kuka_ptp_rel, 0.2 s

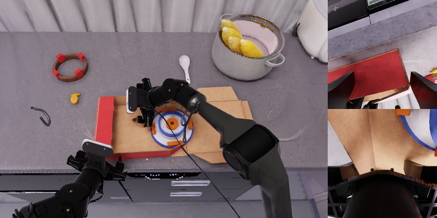R joints 34 127 -101 35 41 -85, 417 82 33, 24 59 -77, -95 -4 -32, 84. L joints -55 69 -24 63 37 -83, 233 169 44, 71 -5 -70, 26 95 20, 84. Camera -8 -2 711, 52 -2 -85, -3 -100 0

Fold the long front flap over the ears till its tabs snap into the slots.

R: GRIP(84.2)
L: PTP_REL {A1 -0.72, A2 0.77, A3 0.34, A4 0.14, A5 0.40, A6 -0.81}
L: GRIP(82.8)
